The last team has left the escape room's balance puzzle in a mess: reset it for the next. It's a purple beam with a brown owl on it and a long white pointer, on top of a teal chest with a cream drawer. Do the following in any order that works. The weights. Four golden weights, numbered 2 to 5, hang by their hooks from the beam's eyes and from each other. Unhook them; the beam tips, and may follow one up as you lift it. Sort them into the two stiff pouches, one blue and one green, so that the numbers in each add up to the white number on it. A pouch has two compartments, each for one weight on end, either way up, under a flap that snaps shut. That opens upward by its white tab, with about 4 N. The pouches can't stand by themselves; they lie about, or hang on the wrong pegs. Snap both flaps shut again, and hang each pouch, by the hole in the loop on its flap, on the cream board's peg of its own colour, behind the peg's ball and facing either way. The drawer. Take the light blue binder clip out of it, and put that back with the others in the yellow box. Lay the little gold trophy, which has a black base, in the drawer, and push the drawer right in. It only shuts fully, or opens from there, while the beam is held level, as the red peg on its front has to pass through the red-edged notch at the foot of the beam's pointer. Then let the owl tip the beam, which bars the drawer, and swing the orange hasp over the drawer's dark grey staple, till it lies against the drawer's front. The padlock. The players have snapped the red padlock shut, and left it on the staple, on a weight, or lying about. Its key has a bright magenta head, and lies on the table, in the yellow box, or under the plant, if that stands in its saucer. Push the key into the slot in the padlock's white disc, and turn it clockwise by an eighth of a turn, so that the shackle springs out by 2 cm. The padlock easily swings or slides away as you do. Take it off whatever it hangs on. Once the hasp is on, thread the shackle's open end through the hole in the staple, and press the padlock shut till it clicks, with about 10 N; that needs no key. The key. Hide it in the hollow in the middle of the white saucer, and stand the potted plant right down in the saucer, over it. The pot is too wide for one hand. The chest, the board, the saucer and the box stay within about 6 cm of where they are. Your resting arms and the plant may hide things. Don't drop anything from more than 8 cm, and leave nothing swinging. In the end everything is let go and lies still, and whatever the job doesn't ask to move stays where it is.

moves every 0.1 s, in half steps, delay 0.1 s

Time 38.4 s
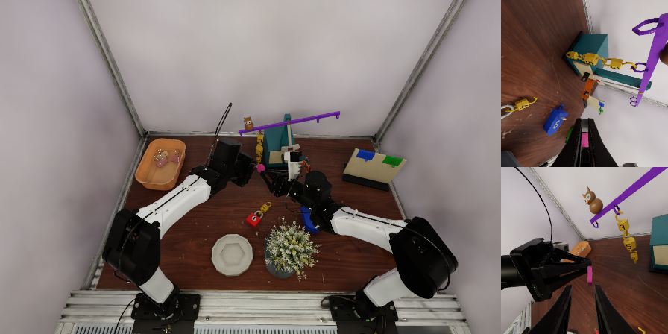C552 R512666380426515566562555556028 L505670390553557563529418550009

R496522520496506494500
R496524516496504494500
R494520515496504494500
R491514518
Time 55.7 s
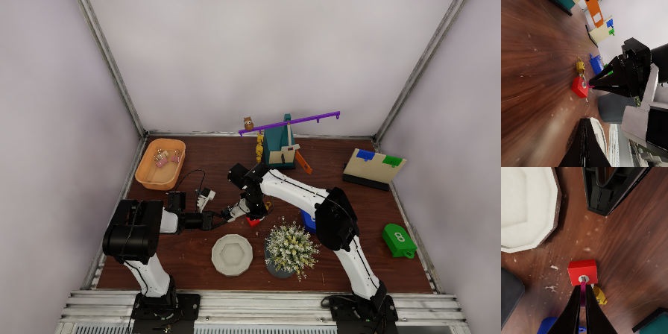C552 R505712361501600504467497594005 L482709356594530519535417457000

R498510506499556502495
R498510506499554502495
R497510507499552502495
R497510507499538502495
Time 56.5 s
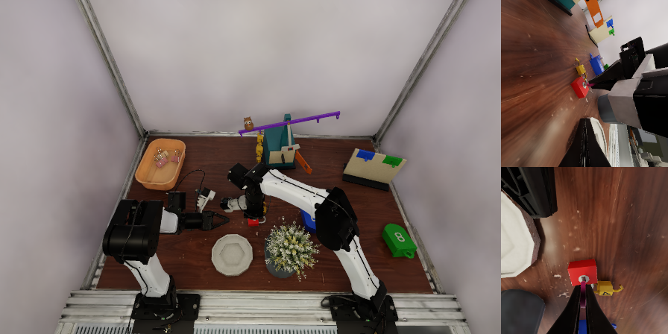C552 R505712361502600504504496600005 L482709356594530519535417457000

R496510505
R498510506
R496510505
R495510502
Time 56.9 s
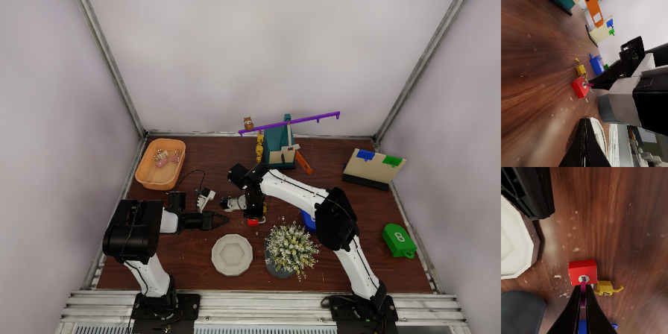C552 R505712362501600504506496600005 L482709356594530519535417457000

R496510500
R498510499
R498510499
R497508497
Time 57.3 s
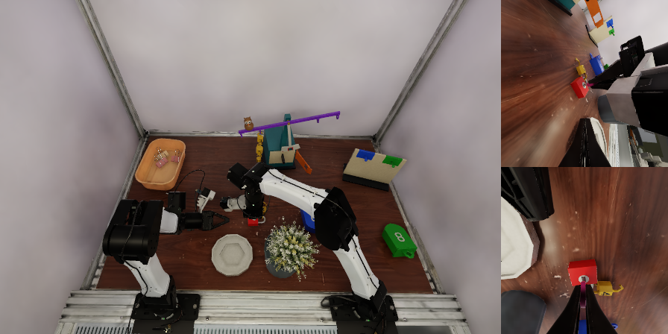C552 R505712362502600503506496600005 L482709356594530519535417457000

R497510497
R497508497
R498510499498506499495
R498514499498514499495
R497512501499526502495
R499514502500534500495
R499514504500540500495
R499514504500544500495
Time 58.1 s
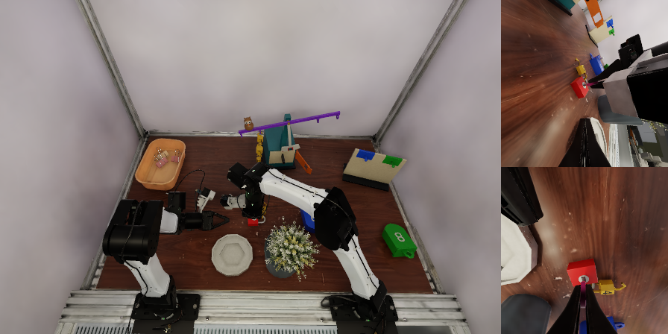C552 R505712362502600503517497598005 L482709356594530519535417457000

R500514504498546499495
R502514505498548499495
R502514505498548499495
R502514505501548498495
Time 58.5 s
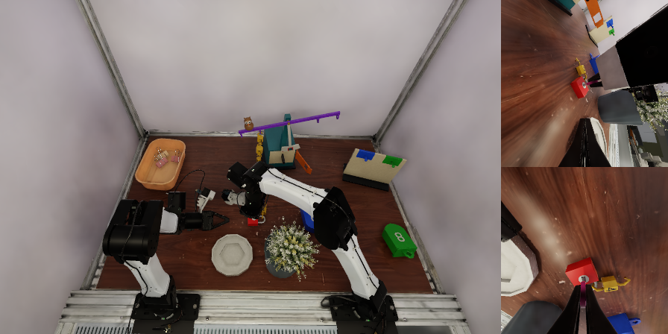C552 R505712362502600502537497593005 L482709356594530519535417457000

R502514505501548498495
R502514505501548498495
R504514506501548498495
R504514506501548498495
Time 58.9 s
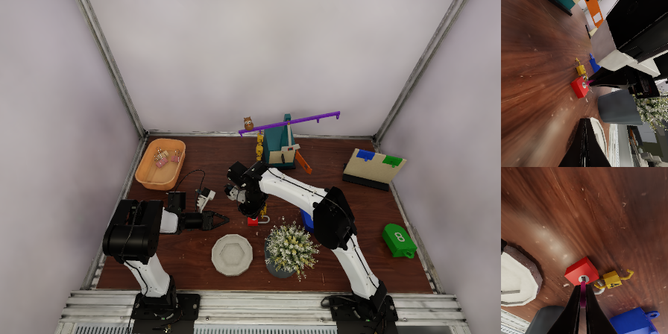C552 R505712362502600502557497582005 L482709356594530519535417457000

R504514506501548496495
R504514506500548496495
R504514506500548496495
R506514507501546496495
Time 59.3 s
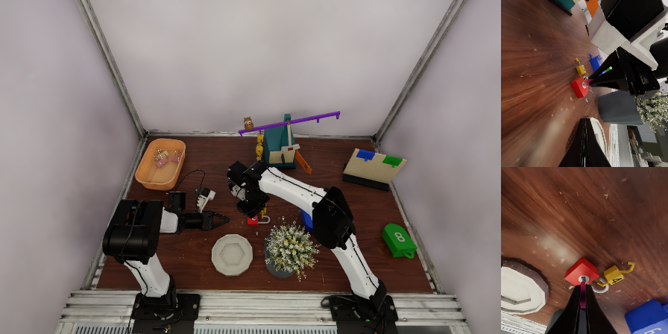C552 R505712362502600501574498568005 L482709356594530519535417457000

R506514507501534496495
R507514505501522496495
R505512504501512496495
R505514504501506496495
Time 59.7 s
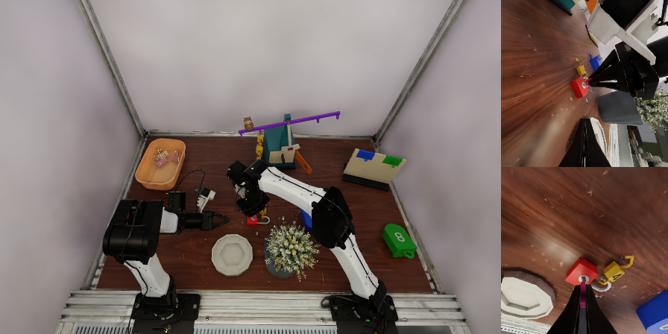C552 R505712362503600500583498556005 L482709356594530519535417457000

R505514504501504496495
R505514504
R505514504
R505512504
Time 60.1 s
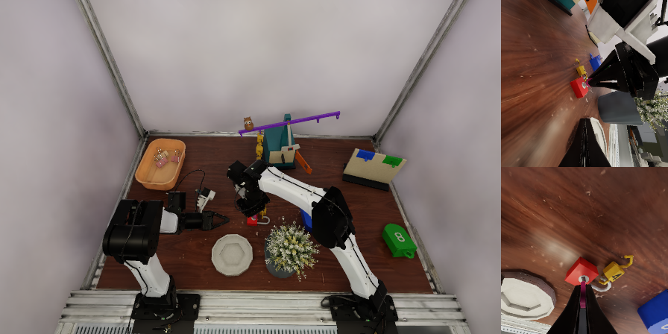C552 R505712362502600500584498555005 L482709356594530519535417457000

R503512503501490496495
R502510501501478498495
R502508501501464498495
R500504500500454500495
R498502499500448500495
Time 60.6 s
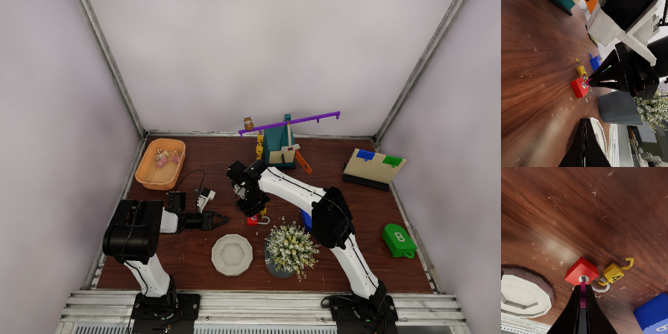C552 R505712362502600500579498562005 L482709356594530519535417457000

R497500497499446502495
R497498497499444502495
R495496496499442504495
R497496497499442502495
